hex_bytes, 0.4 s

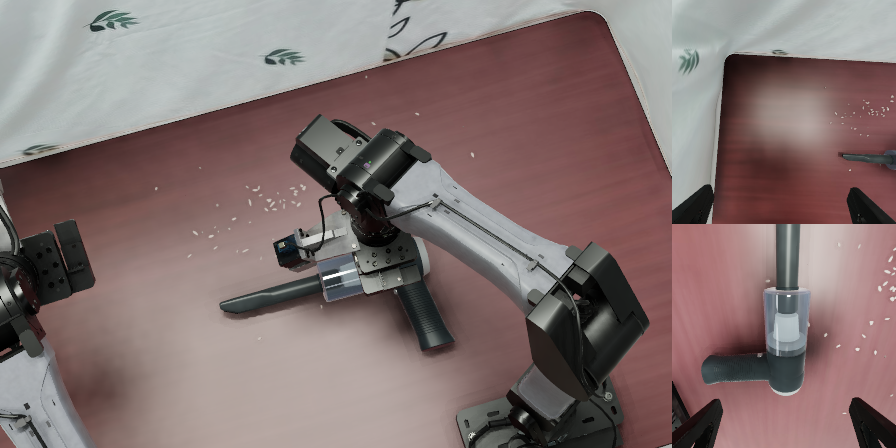R 45 1181 348, 1 100 -1, -28 2 96, 94. L -314 1001 280, -13 88 45, 95 -1 31, 95. Camera 1312, 0 95 30, 100 0 0

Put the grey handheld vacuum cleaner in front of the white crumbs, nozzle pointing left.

800800804800800800000800800800800800800000
